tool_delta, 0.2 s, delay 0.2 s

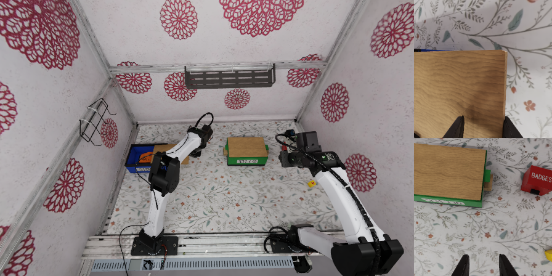R 325 655 419, -6 81 58, 100 1 9, 30. L -139 799 551, -49 82 29, 86 51 1, 39. Camera 888, -2 77 64, 100 3 0

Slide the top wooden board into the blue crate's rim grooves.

R496500502500498500499 L497462522499501500499
